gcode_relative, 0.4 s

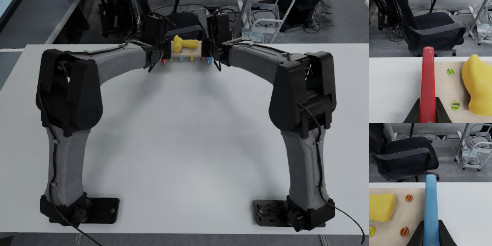R 626 -106 84, 81 -1 -58, 0 -100 1, 16. L 621 113 78, 81 0 -59, 0 -100 0, 16. Camera 60 2 563, 40 1 -92, 1 -100 -1

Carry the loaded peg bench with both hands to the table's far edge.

T1 G91 G1 X0.7 Y-2.1 Z-2.5 A-0.5 B0.2 C-0.3 S55.6
T2 G91 G1 X0.5 Y-0.8 Z1.0 A0.0 B-0.2 C-0.3 S55.3
